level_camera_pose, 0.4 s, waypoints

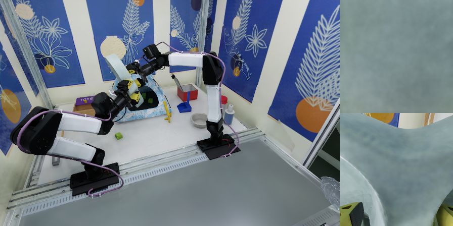R -217 356 852, -85 34 -40, 26 94 24, 65. L -168 360 781, 51 -35 79, -30 -93 -22, 62. Camera 670, 0 55 84, 100 0 0
R446589463415534460526594524065 L458590445551465579470407478062

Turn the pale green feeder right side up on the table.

R445590464414535462527593524065 L458590445551465579470407478021
